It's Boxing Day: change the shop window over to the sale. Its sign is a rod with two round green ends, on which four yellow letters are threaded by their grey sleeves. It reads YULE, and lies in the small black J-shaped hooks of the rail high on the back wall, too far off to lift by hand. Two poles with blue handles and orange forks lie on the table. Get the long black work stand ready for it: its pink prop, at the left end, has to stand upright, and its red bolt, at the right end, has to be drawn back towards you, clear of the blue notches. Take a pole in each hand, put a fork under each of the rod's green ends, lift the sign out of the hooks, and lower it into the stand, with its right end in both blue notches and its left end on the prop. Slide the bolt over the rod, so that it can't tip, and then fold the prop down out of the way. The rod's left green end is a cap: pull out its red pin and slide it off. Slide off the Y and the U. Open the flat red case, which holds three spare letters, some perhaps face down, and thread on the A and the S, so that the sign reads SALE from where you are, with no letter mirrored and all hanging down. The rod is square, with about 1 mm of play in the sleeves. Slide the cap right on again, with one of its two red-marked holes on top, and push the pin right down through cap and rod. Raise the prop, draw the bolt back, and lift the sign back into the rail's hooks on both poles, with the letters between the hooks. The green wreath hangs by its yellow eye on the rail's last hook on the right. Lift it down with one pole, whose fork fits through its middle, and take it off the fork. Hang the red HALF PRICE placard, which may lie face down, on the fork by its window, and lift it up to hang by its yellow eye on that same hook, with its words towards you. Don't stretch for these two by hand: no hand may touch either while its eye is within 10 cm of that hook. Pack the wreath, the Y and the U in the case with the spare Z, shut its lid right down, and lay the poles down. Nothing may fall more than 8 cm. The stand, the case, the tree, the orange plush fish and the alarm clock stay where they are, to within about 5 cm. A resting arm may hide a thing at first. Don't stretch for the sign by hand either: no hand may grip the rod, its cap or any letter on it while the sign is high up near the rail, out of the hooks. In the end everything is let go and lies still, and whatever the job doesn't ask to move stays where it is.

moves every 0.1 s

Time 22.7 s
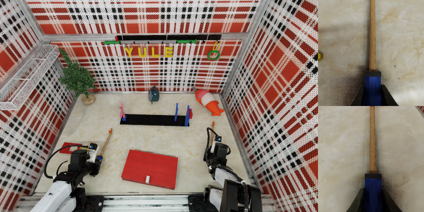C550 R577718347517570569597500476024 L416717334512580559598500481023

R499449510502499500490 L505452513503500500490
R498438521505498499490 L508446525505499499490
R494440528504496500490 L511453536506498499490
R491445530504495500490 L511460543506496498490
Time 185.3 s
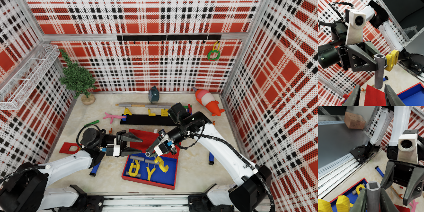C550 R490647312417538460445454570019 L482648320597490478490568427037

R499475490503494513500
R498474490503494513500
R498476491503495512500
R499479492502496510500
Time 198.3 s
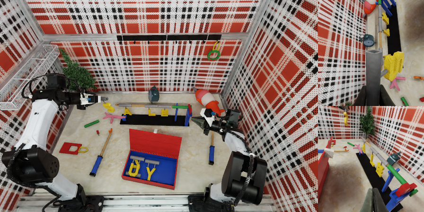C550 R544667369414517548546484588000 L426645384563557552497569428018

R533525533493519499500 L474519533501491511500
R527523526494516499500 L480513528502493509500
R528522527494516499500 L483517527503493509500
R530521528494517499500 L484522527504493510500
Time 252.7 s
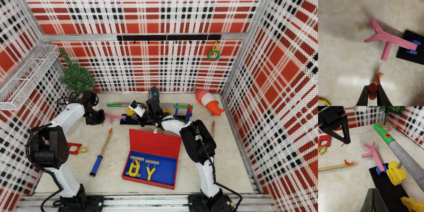C550 R460689388416544532536499593000 L415696387510595530596483521012

L518464530533512502500
L519462531533512502500
L520460531534512502500
L520458531535511502500
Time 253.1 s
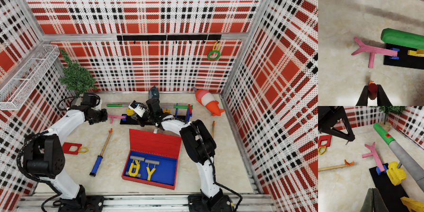C550 R460689388416544532536499593000 L421690391513585551598482506012

L521457530535511502500
L521454530535511502500
L521452530536511502500
L520450529536510502500
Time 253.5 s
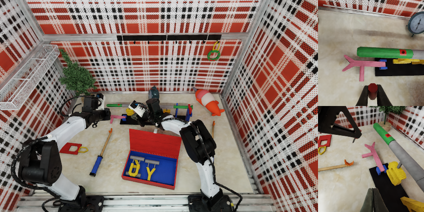C550 R460689388416544532536499593000 L427684395517571568598483492012

L521449527537510501500
L522447526537510501500
L522445525538510501500
L523442524538509501500
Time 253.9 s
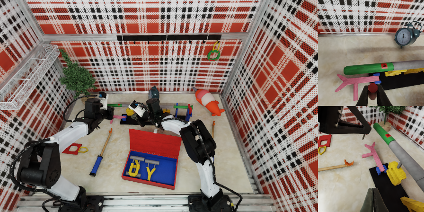C550 R460689388416544532536499593000 L432678399523552582597488480012

L523441523539509501500
L520452522534508501500
L516466520528507501500
L512479518522505500500
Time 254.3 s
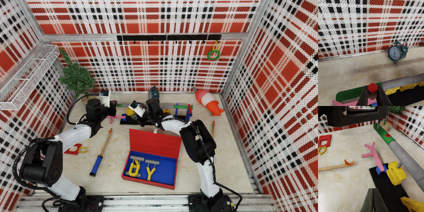C550 R460689388416544532536499593000 L437671404528532591596495472012

L510487513516504500500
L508487510513503500500
L507486508511502500500
L506489507510502500500
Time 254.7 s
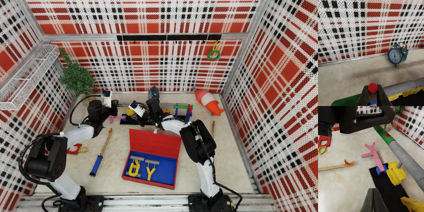C550 R460689388416544532536499593000 L438672406529527592595497470012

L506493507509502500500
L505494506508502500500
L504492505507502500500
L504489503507501500500
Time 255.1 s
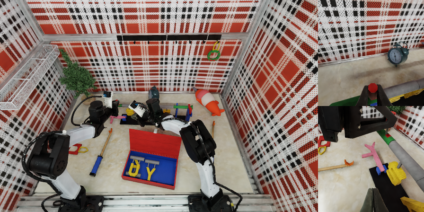C550 R460689388416544532536499593000 L439674407530526592595497470012

L504487503508501500500
L504487503507501500500
L503488503507501500500
L502490503506501500500
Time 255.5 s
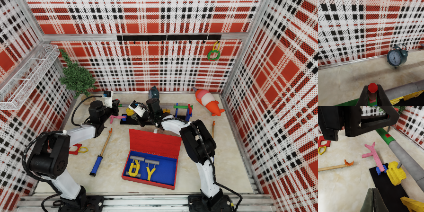C550 R460689388416544532536499593000 L439672408530523593595498469012

L501493502504501500500
L501496501
L501498500
hold
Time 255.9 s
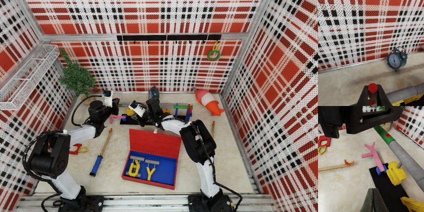C550 R460689388416544532536499593000 L440670408531520593595499469012

hold
hold
L500504500
L500507500
L500508499
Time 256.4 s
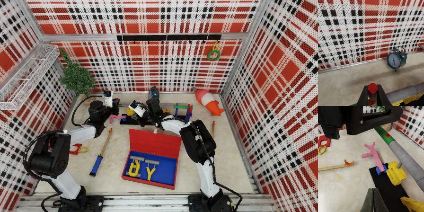C550 R460689388416544532536499593000 L440671408531520593595499468012

L500507499
L500503500
hold
hold
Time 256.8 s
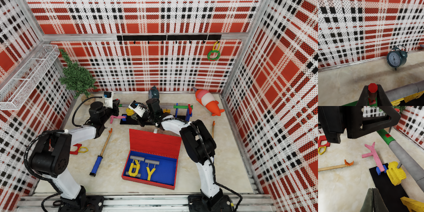C550 R460689388416544532536499593000 L440673408531521593595499468012

hold
L499503500501500500508
L499505500
L498508500
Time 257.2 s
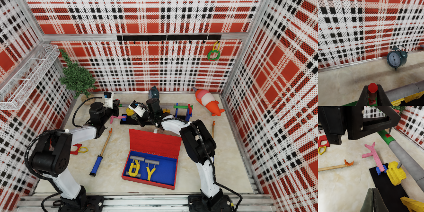C550 R460689388416544532536499593000 L440673408531520593595499468012

L498508500
L498505500
L499502500
hold
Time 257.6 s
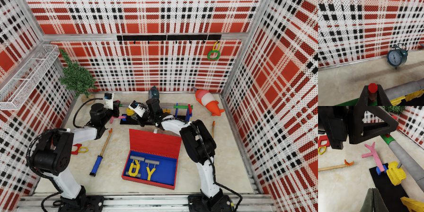C550 R460689388416544532536499593000 L440675408531520593595499468012

hold
L498500500
L498501500
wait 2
L500504499
L500506499
L500507499
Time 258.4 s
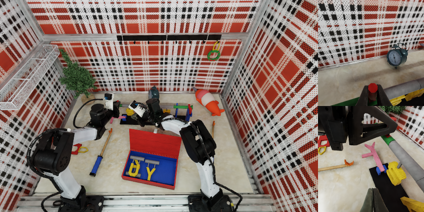C550 R460689388416544532536499593000 L440676407532520593595499468012

L500508500
L501507500
L501506500
L500503500
